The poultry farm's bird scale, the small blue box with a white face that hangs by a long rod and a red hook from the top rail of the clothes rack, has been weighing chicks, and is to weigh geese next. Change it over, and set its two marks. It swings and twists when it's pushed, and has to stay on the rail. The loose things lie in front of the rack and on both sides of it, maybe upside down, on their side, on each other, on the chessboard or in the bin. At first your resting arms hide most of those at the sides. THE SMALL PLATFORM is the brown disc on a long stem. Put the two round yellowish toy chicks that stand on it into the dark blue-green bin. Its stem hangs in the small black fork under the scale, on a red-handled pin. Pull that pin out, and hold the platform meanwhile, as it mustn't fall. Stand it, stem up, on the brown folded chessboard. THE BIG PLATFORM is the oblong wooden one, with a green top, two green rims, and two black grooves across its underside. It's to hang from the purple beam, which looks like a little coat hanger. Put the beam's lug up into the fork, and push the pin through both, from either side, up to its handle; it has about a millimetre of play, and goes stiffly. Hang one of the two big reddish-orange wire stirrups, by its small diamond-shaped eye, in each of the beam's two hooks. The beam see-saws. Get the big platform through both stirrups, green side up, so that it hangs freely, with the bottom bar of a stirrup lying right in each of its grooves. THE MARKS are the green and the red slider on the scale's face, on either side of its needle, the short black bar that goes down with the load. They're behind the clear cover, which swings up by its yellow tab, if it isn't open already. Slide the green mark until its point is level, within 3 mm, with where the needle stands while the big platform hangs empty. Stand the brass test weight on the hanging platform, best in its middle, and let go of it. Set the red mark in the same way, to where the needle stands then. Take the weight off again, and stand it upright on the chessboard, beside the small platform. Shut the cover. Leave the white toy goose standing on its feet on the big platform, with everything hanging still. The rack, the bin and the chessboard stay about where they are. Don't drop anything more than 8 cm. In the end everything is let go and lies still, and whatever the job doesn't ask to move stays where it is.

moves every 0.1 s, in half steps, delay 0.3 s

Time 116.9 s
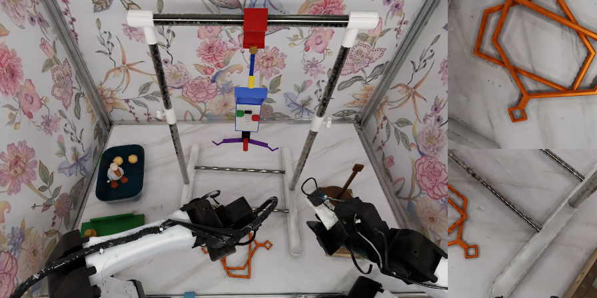C551 R557671327467570563581487557031 L495691320508597523534519408032

R528458534528514527500 L501532464476522534500
R526456533528512527500 L501530464476522534500
R523456530529510525500 L499528463478522536500
R512462525525506520500 L487522466481518531500
R507464522525504517500 L481520467482516529500
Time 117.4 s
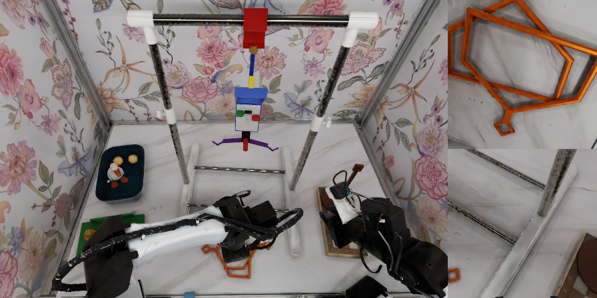C551 R565668332469560574590493543031 L503696318498599514521514403032

R507466522523502516500 L477516470482514529500
R512466521524504514500 L482516470482514529500
R511466520524504512500 L479516471483512527500
R500470514521500508500 L476514471485512526500
R495474514518498505500 L473512472485512526500
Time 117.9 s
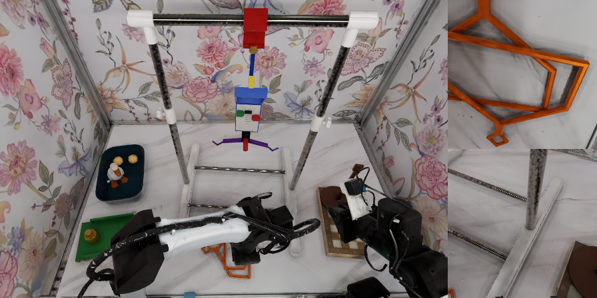C551 R569665334469553579593499537031 L507699316490599508511510401032

R496478512517500504500 L475512473485512526500
R499480512517500504500 L478514472483512527500
R501480513517500504500 L472510473485508526500
R501480513517502504500 L468506476487506522500
R500480510515500503500 L463502477488504521500
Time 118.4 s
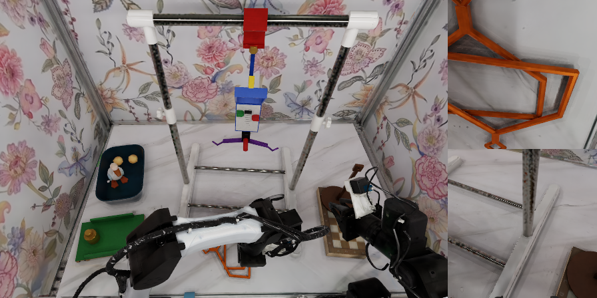C551 R570663335469549581594501535031 L511702314485599505505506400032

R499480509512500501500 L462500478489504519500
R501486506507500500500 L463502479490504518500
R500494503 L463502479490504518500
L467502482491504516500
L471504485493502514500
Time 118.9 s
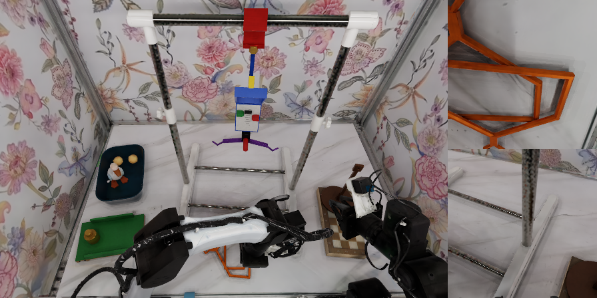C551 R570661336468544584593501536031 L512703313482598503502503400032

L478504490495500511500
L485504494497500508500
L491504496
L496502499
hold
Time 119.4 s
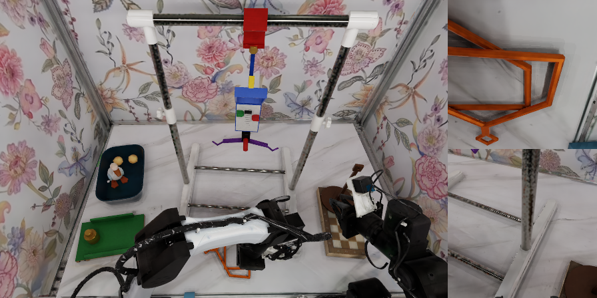C551 R570660337468543584593500536031 L508702311476597500501500400032

hold
hold
L498520499
L496540499
L496556499501500498494
L506558502503500495494
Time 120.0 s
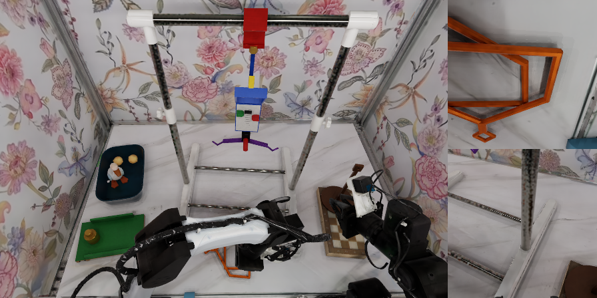C551 R570660337468543584593500536031 L507703311474596499500499400032

L514552505504500491500
L518544505504498491500
L519532508505498489500
L519528508504498491500
L515524506503498492500
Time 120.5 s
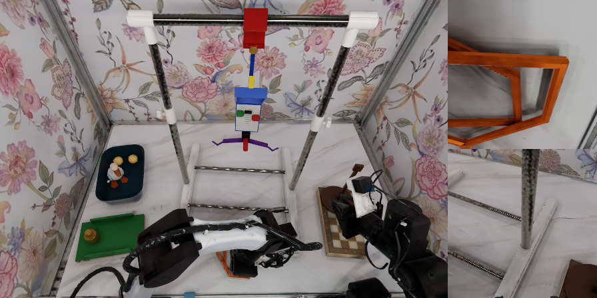C551 R570661337468543584593500536031 L503713309470595498500498400026

L515524506503498492500
L514522505503498492500
L514522505502498494500
L514520505502498494500
L514516505503498495500
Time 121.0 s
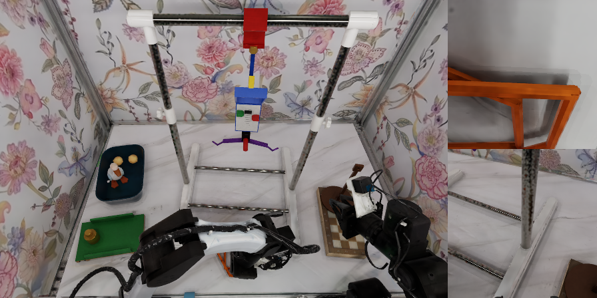C551 R570661337468543584593500536031 L504717310472596498500498400026

L512510504503498495500
L512506504503498495500
L509504504
L509504504
L508502503
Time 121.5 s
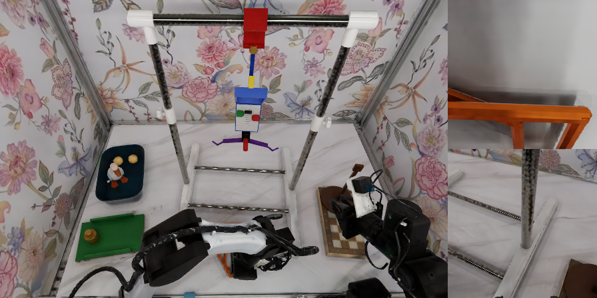C551 R570661337468543584593500536031 L504720310472596499500498400026

L505500503
hold
hold
hold
hold
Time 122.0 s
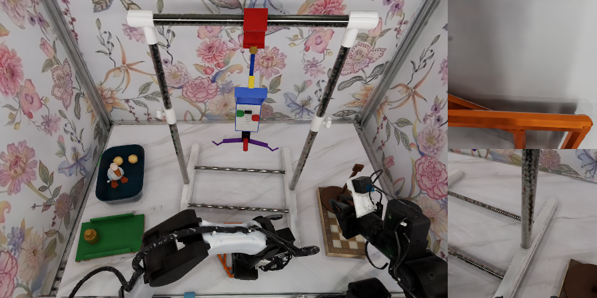C551 R570661337468543584593500536031 L505721310474597499500499400026

hold
L500476500
L500452500
L496422502502498497500
L493398507504494491500
L489410505504496491500
R485512494493504500500 L482424509509492487500
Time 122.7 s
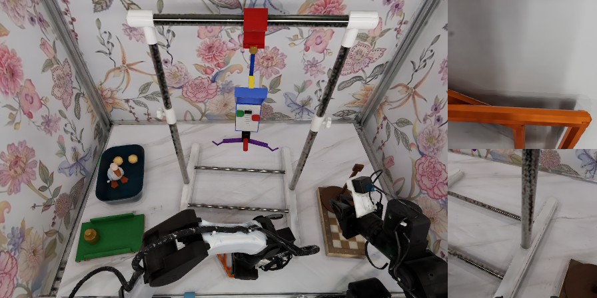C551 R570661337468543584593500536031 L505719310473596499501499400026

R468524487487508498500 L474444513511486484500
R452536481480512498500 L463454518514482480500
R461546485475526497500 L464456521516480477500
R477548494473538496500 L474456523518480474500
R483544496476542496500 L480458525518480474500
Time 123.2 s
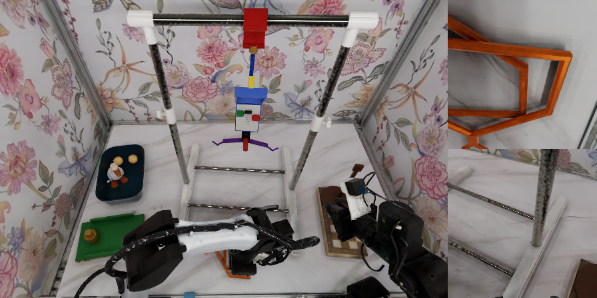C551 R564662334463546581591500541031 L502708310479598501505502400026

R483532496480542498500 L482460526518480474500
R479526492481540499500 L479462527520480475500
R471524489482536502500 L479462527521480473500
R468528487482534502500 L477460526521480473500
R466530486482532502500 L478460528521480470500
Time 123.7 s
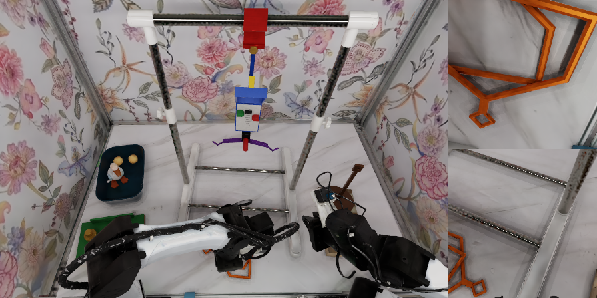C551 R553673330473563573594502534031 L495702312490599508517509402026

R463530484480530501500 L477458530521480470500
R458530483480528501500 L477460530522480472500
R457530482481526499500 L478458528522480472500
R456532479481524499500 L481460528522480472500
R453532477478524500500 L478460528522480472500
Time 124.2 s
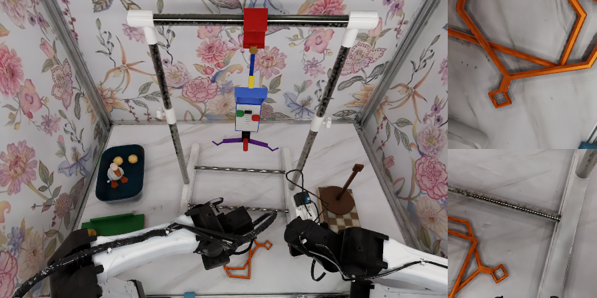C551 R543682326484574565598503521031 L489696315502599517531516406026

R452534474477522498500 L479460530521480473500
R452536471475520497500 L479460530521480473500
R453538470475518497500 L479460530521480473500
R454540468473518496500 L478460528521480473500
R452542467473518496500 L478458528522480472500
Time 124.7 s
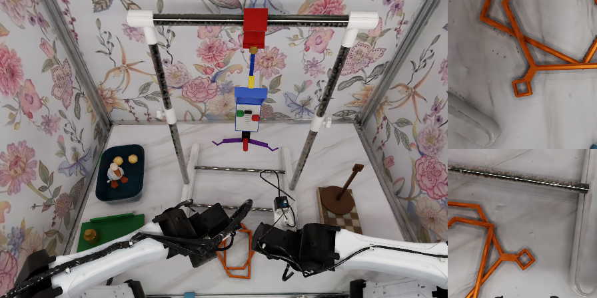C551 R533688324493582557600502509031 L483692318511596526542519412026

R452544467472518495500 L479458530522480472500
R454542465473516493500 L479458530522480472500
R458542466474516492500 L478456531524480473500
R476528471481512492500 L477454530525480471500
R496516478489508492500 L477454530525480471500
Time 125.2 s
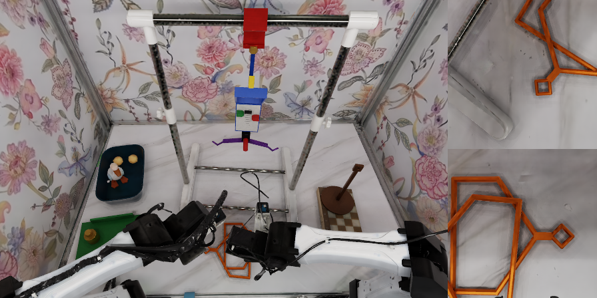C551 R521696320497590544600503499031 L477687321520591537555521419026

R511506484493506493500 L477454530525480471500
R514502488496504492500 L478454531525480471500
R512502489499502492500 L479454530524482473500
R511500491499502492500 L481452528525482471500
R510502492499500492500 L482450526523484470500
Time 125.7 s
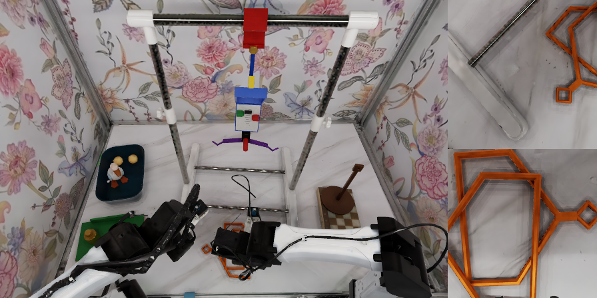C551 R514701317500594534600503493031 L470681324526582550569520431026

R507502497 L482452526523484470500
R506504499 L482450526523484470500
R503504500 L485450526525486471500
L485446526526486469500
L485446526528488471500
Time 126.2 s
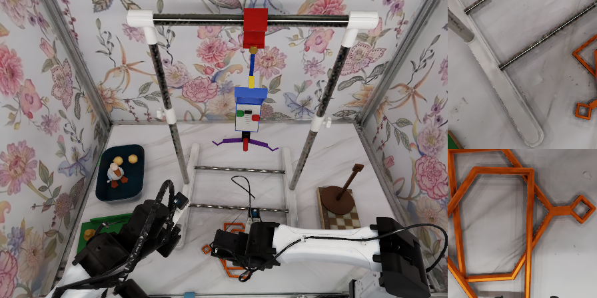C551 R516701315503594533600500492031 L463676327528573562581517443026

L482444526528488471500
L483442525529488472500
L494448520525494478500
L499450519525498481500
L497450518524498480500
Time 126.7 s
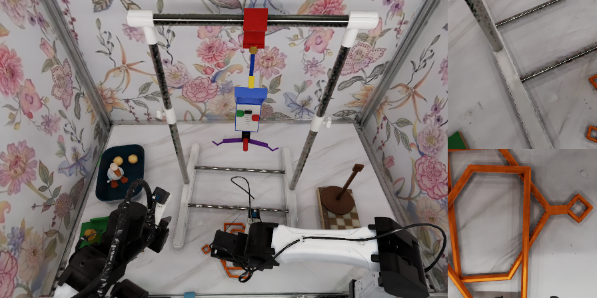C551 R516701315504594533600499492031 L456671331528563572590509457026

L492450519525494481500
L497452515524498483500
L500454514525500486500
L497454515522498486500
L497452515524498487500
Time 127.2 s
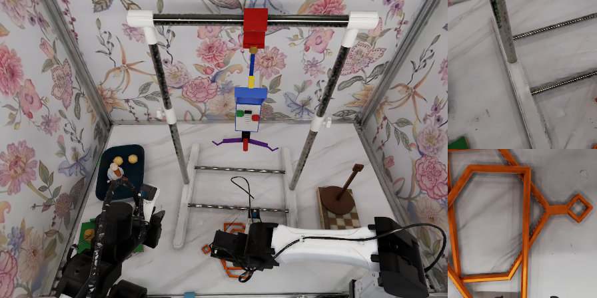C551 R516701315504594533600499492031 L453668333528557577593504463026

L497452515525498486500
L499454512524498487500
L502458511521500490500
L506460509519502494500
L504462508518502495500
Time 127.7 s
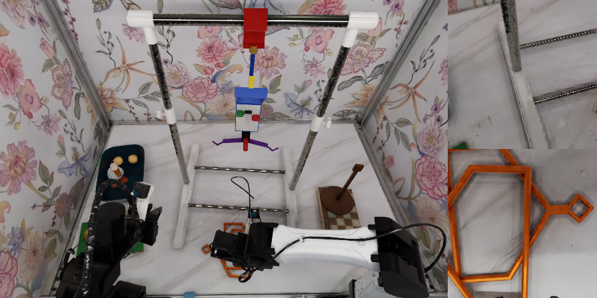C551 R516701315504594533600499492031 L451666334528552581595500468026

L504464508518502495500
L504464508518502495500
L503468507517502497500
L502476504511502498500
L500486503506502499500
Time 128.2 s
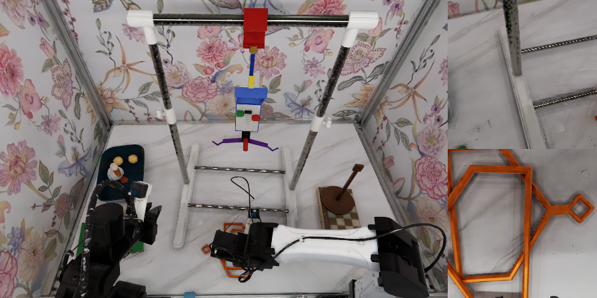C551 R516701315503594533600499492031 L451665334529549582595499468026

L502494501
hold
hold
hold
hold
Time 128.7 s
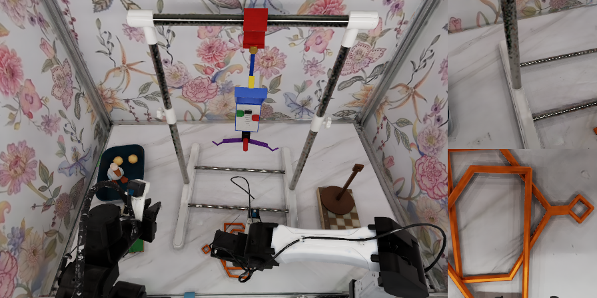C551 R516701315503594533600499492031 L451661335530544585594498467026

R503518507
R504536515500502500500
R508556520
R515566520500504497500
R513562519
R507550517
R507538515
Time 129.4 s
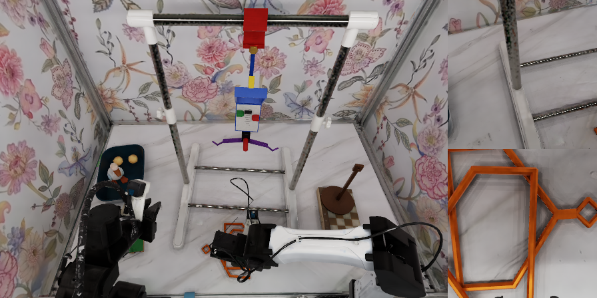C551 R515706317503594533600500492031 L452661335530544585594499467026

R508534510
R510530507
R511530505
R514530505
R515530503
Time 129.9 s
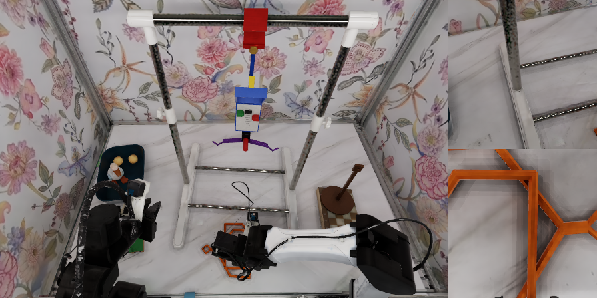C551 R515713319502594534600501491031 L452661335530543585594499467026

R517530504
R515524503
R515518503
R516514501
R518512503
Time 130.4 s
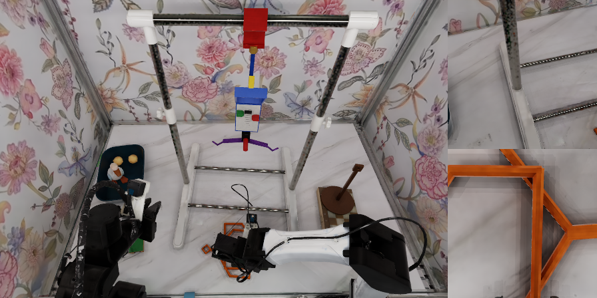C551 R515717319502594534600501491031 L452661335530544585594499467026

R519512501
R516510501
R509506501
R504502501
hold
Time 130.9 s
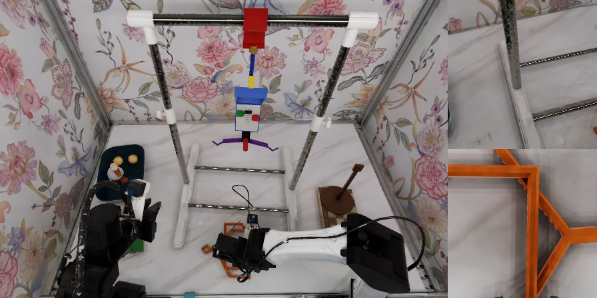C551 R516718319503594534600500491031 L451661335530544585594499467026

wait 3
R500506500
R500512500
R498514499
R498518499
R498518499
R498518499
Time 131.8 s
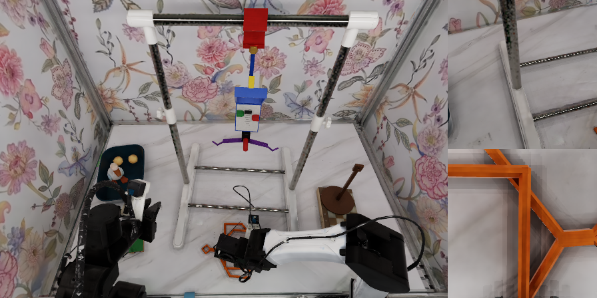C551 R517719319504594533600499491031 L451661335530544585594499467026

R496512499
R496506499
R496502499
R498502499
hold
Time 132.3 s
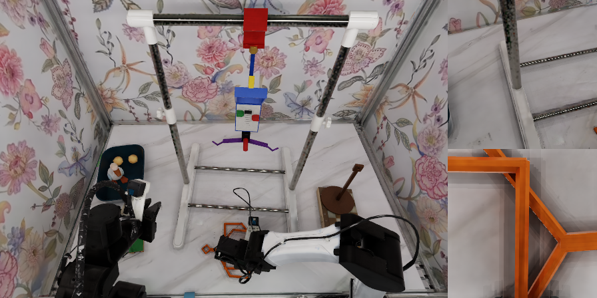C551 R517722319504594533600499491031 L451661335530544585594499467026

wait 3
R498500499
R498498499
R498498499500500500470
R498498499500500500470
R500496497498500499486
R502494494496502499494
R502494494497500500494
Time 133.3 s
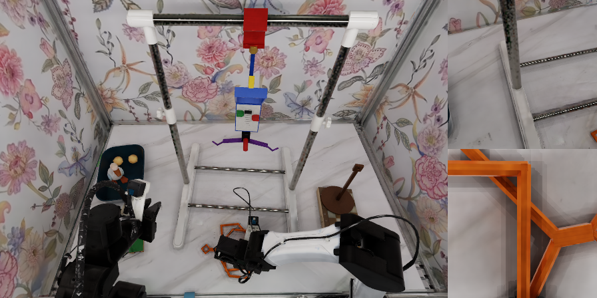C551 R517722320503594534600500490015 L451661335530544585594499467026

R502494494497500500494
R502494494
R502494494
R502494494
R502494494
R502494494
R501494496
R501494496
R500496497
R497496498
